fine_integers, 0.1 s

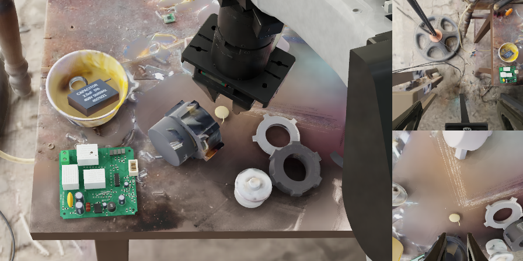R 365 -124 43, -1 0 -100, -55 -84 1, 27. L 275 269 305, 46 -1 -89, 0 -100 1, 93. Camera 1 -12 712, 44 -10 -89, -4 -99 9
36536,-12354,4298,30030,-8973,-159,2697,27549,26940,30527,30475,-56,7374,9320

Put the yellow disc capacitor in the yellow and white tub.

36966,-12228,1701,29938,-9036,-276,2618,27549,26940,30540,30473,-54,7382,9320
